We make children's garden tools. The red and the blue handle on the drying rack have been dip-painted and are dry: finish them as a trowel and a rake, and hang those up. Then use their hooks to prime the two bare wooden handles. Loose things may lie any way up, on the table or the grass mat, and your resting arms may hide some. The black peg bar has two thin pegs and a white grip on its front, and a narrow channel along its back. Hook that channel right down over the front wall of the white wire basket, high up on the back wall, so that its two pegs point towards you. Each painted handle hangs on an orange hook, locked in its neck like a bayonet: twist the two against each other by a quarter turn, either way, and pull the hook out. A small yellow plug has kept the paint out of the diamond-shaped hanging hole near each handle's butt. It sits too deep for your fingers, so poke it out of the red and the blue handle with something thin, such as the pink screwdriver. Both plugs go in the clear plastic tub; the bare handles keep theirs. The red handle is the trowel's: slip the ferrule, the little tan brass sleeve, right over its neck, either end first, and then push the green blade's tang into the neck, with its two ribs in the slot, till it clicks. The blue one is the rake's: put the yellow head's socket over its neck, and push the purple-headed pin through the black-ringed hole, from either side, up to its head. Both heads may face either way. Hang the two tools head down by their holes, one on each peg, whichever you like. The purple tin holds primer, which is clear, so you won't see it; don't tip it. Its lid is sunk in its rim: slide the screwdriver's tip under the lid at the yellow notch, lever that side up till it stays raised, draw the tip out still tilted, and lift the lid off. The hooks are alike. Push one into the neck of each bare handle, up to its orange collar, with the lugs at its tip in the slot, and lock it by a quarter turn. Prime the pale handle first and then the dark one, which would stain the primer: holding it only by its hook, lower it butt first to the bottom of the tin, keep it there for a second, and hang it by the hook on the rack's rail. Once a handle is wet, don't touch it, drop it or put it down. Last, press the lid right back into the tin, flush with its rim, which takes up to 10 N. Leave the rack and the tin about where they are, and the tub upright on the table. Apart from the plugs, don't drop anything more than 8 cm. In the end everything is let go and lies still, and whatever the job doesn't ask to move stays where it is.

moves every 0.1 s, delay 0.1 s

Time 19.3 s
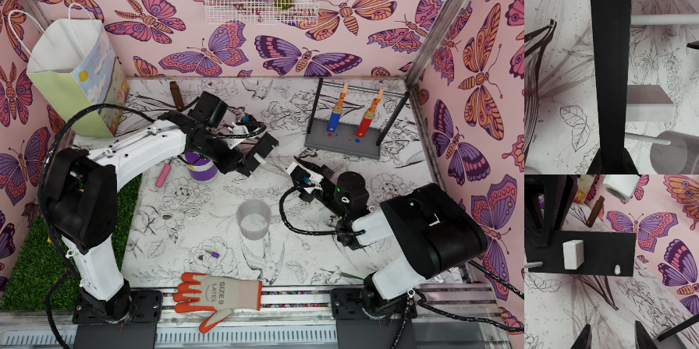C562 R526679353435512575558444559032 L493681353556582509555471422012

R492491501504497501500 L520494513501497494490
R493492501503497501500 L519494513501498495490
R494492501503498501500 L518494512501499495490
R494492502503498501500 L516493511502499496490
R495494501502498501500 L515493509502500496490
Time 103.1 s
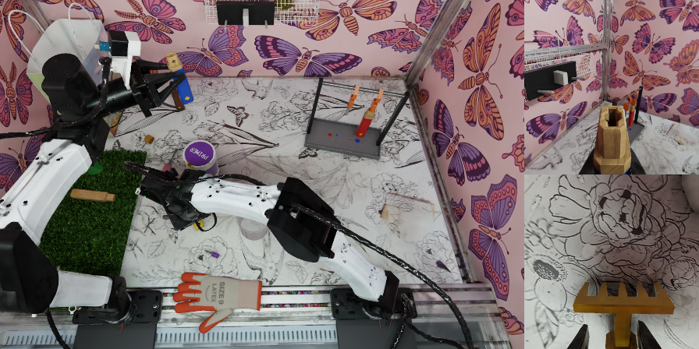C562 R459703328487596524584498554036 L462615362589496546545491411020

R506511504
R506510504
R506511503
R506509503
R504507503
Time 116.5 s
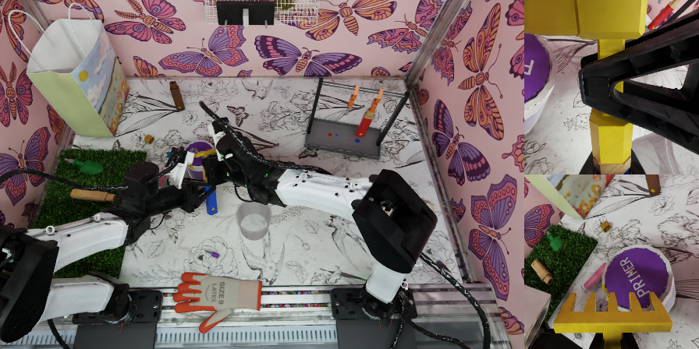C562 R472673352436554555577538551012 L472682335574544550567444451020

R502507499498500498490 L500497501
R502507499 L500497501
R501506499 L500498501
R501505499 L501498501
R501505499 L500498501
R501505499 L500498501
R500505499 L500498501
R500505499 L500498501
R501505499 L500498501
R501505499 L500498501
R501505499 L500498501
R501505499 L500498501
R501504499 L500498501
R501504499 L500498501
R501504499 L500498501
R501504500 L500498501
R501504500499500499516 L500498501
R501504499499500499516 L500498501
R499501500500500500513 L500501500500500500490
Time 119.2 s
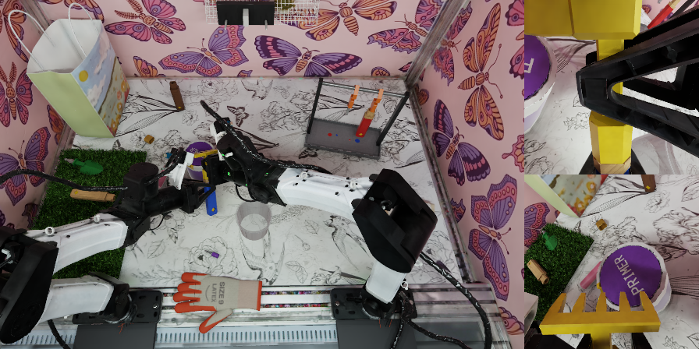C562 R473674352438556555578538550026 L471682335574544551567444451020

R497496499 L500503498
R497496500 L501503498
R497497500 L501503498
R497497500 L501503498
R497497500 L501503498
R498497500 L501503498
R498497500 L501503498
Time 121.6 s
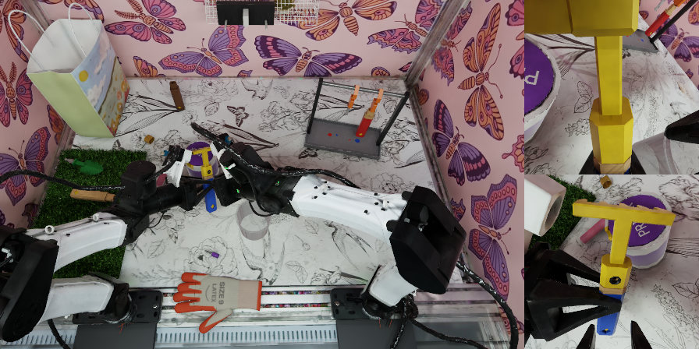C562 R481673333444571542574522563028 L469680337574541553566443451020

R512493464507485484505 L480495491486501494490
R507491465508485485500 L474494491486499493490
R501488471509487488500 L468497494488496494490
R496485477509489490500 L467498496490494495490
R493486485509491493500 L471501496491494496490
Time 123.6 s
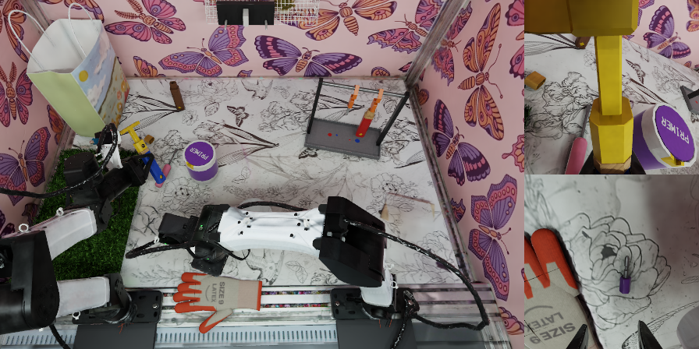C562 R477695298492599508530494595037 L432678354539539583583445487020

R499497512498498498500 L502519490492499498490
R498497511498498498500 L503519490492500498490
R497497512 L503519490492500498490
R496497513499499499500 L503518490492500498490
R497495512 L503514492494500498490
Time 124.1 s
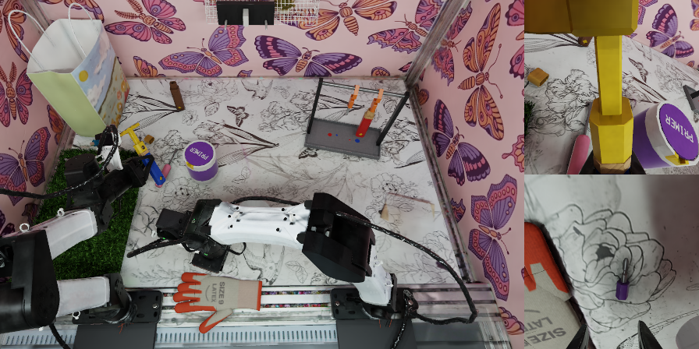C562 R478698299498600504527497596037 L432680353539541583583445488020

R496492511 L502509495496500498490
R496490510 L501504498
R496489510501501503500
R495489510502501503500
R495490510502501503500 L501498501
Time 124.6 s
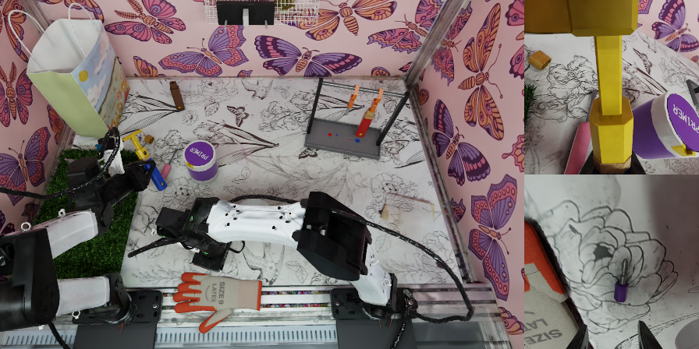C562 R478699300499600503526498597037 L432683352539545581582443491020

R495491509502501503500 L501498501
R498494507 L501498501
R499495504 L500498501
R499496502 L500498501
R499496501 L501498501
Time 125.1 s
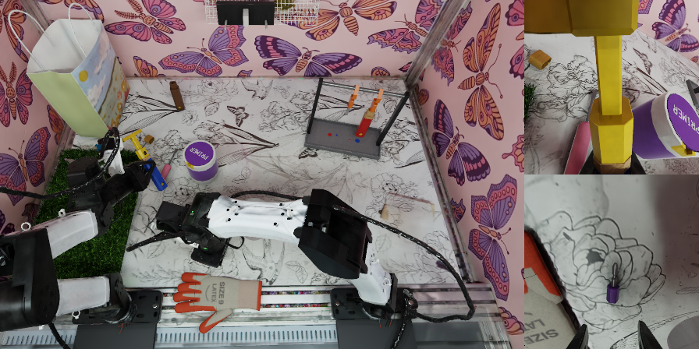C562 R477698302498600503527498596037 L432683352539545581582443492020

R499496501 L501498501
R499496501 L501498501
R499496501 L500498501
R499496501 L500498501
R499496501
R499497500
R499498500
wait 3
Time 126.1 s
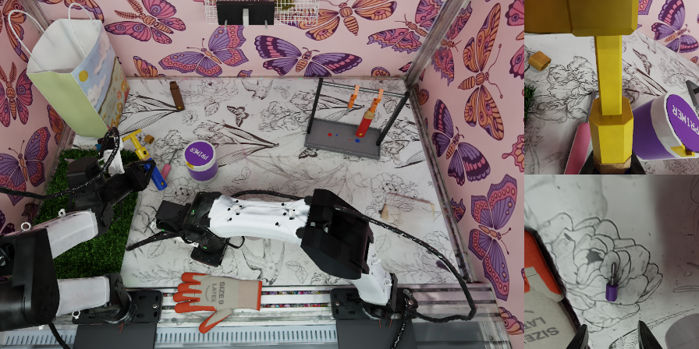C562 R477697302497600504527497596037 L432683352539544581582443491020

R497504501500503501500
R495508501500506503500
R496515500500507502500
R498520499500507501500
R502522498499506499500
R504523498499504498500
R504524499499503498500
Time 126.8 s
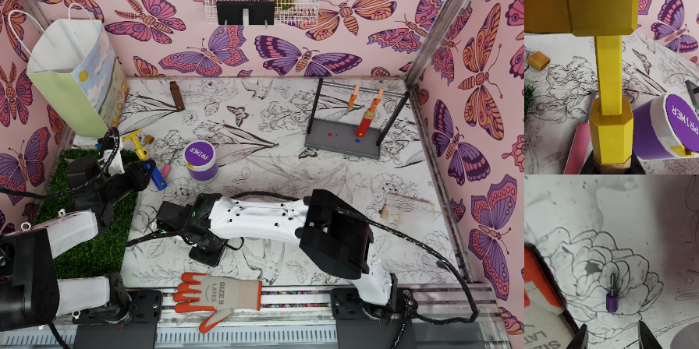C562 R475699303493600505532497595037 L432683352539544581582443491020

R505525498499502497500
R505525498499502497500
R506526497498502496500
R509527497498502495500
R510527497498502494500
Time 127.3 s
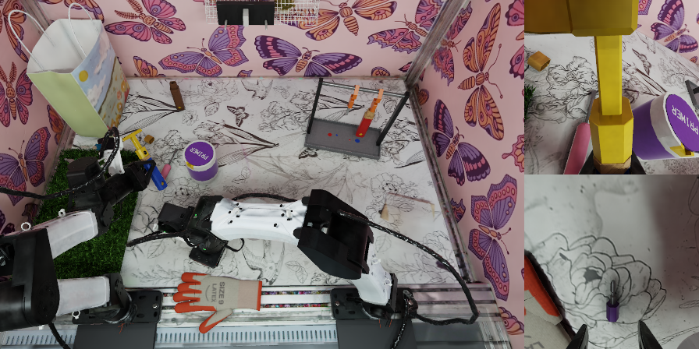C562 R475701303492600506533497595037 L432683352539544581582443491020

R510526497498502494500
R509523497498502495500
R508522497498502495500
R508521497498501495500
R508520497498501495500
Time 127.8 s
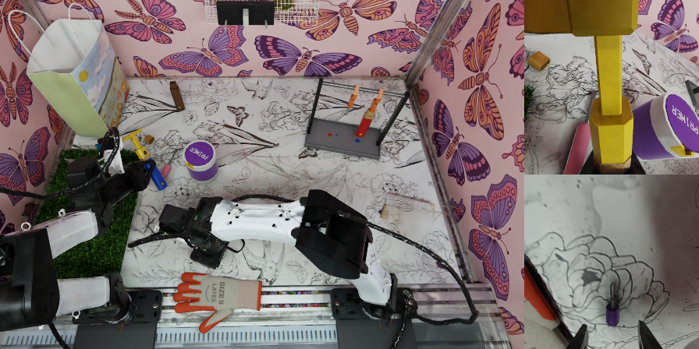C562 R475703303493600505533497594037 L432683352539544581582443491020

R508518497498501495500
R505511498499501497500
R501504499
hold
hold
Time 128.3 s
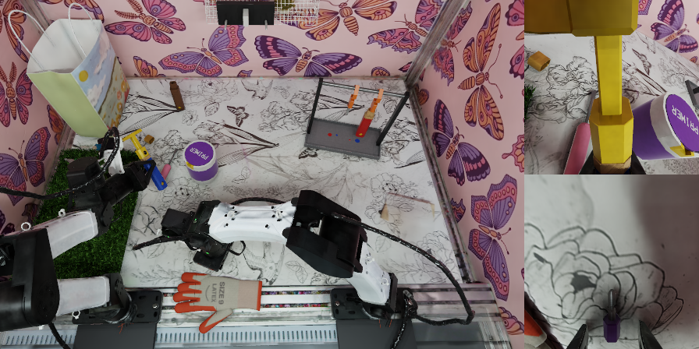C562 R477707302497600504534497594037 L432683352539544581582443491020

R500500500500500500463
R500500500500500500463
R500500500500500500483
R501500500500500500490
R501500500500500500490
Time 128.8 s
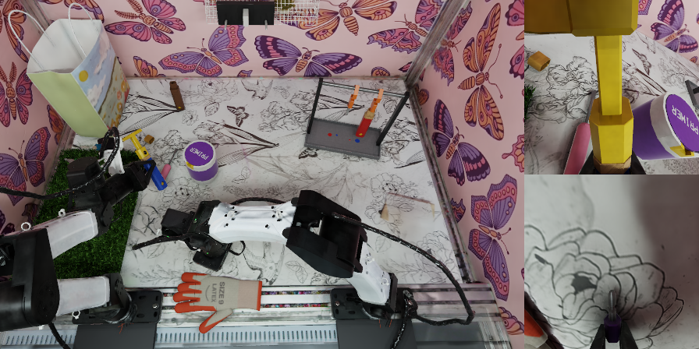C562 R477707302497600504534497594011 L432683352539544581582443491020

R501500500500500500490
R504496499499500498490
R508492498499500497490
R507481495498500498490
R506471493496501499490
R508459486492502501490 L503496500502500501490
R507448481488504506490 L506493500505501503490
R508441477484505511490 L513485497510502505490
R513440476480506512490 L517479495514502506490
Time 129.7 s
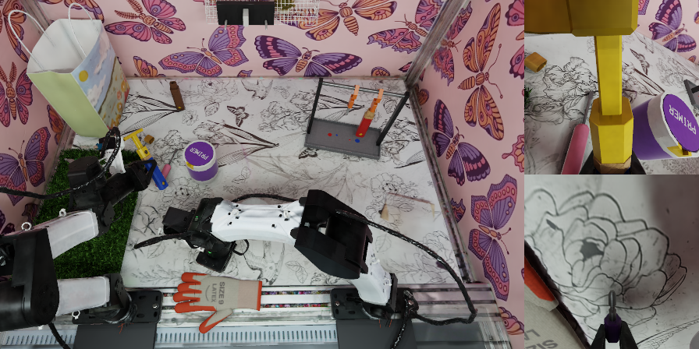C562 R481698298497600496536505593011 L434681352541542581582444488020

R514458480483505508490 L513483494512501506490
R519466481481505507490 L518482490514501507490
R521468482479504508490 L524480486517502508490
R525466485477505510490 L532478481521504510490
R523461490478506513490 L530475482523504511490
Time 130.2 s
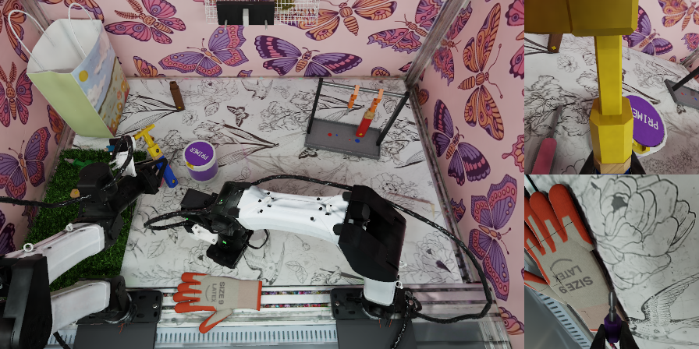C562 R489688295487596476544527586011 L446674346547528584583453469020

R516467490482503512490 L518480489519500509490
R516471490482502513490 L518480489519500509490
R517473492482502513490 L521481488519500510490
R516476493484502512490 L519485487516500509490
R516474496485504514490 L520485486517500509490
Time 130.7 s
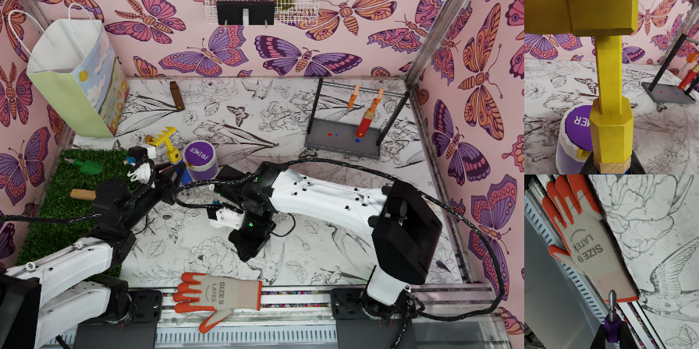C562 R498682296474588461548547574011 L459668340554514583582470452020

R516474496484504515490 L521485486517499508490
R516476496485503514490 L519488487515499508490
R515476499486505515490 L521489486514499507490
R515477498487505515490 L521491486512499506490
R515478497487505515490 L522493485511499505490
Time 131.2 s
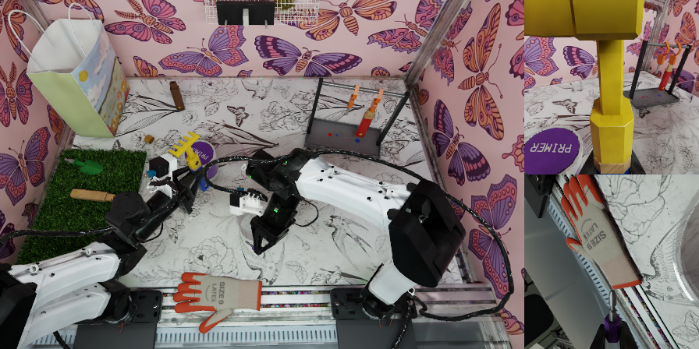C562 R506679299460578452549563561011 L471663333560503580580485441020

R515478499488506515490 L523493483509501504490
R514479499488507515490 L523493484508500502490
R512479499490507514490 L521493486507500501490
R510480500491507514490 L524492486505501500490
R508480501492507513490 L525489486505501499490
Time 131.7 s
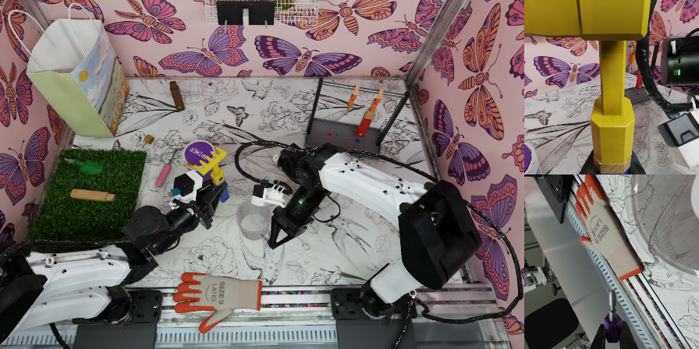C562 R514678302446567449549574546011 L483664324568500574574492433020

R506482500493506512490 L523487488505501498490
R502483501495505510490 L524491486504501498490
R498484502496503509490 L521495487502500498490
R496484503497503508490 L521495487502500498490
R496485502497502507490 L513495492502499498490
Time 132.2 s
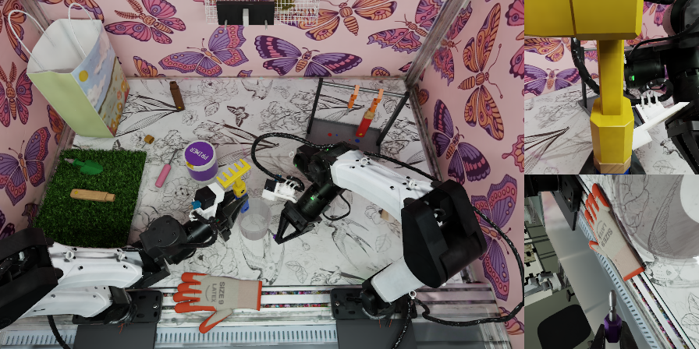C562 R517677304439562451548579539011 L496662316574497567566493426020

R494486502497501507490 L509495496502498499490
R493486501497500506490 L507497496501498499490
R492487502497500506490 L508498495501499499490
R491486502498500506490 L507499495
R492485502499500506490 L503499498501498500490
